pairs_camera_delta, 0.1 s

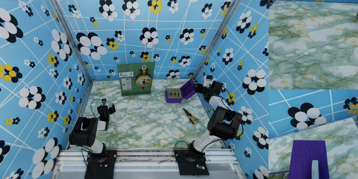R 522 -33 915, -11 -42 90, 94 24 22, 28. L -238 139 952, -15 -45 88, 99 -12 11, 93. Camera 893, -2 -64 -77

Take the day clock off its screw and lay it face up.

R: position x=+0 y=+17 z=-37 rotation rx=+0.3 ry=+0.4 rz=-1.1 grip=+1 | L: position x=+0 y=+0 z=+0
